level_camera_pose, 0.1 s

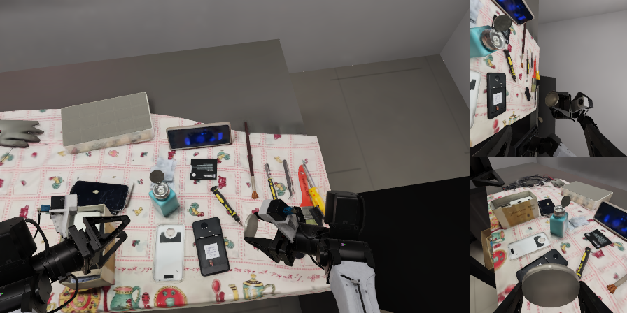R 42 798 262, -88 37 31, 36 8 93, 55. L -215 736 240, 77 28 57, 29 -95 8, 75. Camera 958, 0 88 47, 100 0 0
R510699316412537531536508593055 L446684310577528557529405508075

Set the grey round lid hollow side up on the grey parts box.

R501692318406522528530506595050 L451681310583515553517401501074
